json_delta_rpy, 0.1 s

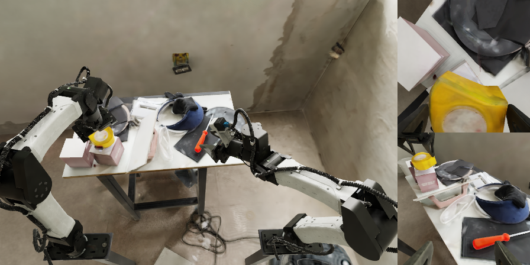R 295 -81 199, 53 77 -34, 82 -57 -1, 66. L 364 322 162, 23 21 -95, 69 -73 0, 84. Camera -129 -31 863, 56 -2 -83, -2 -100 1

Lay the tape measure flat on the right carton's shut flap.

{"left": {"grip": 0.77}}
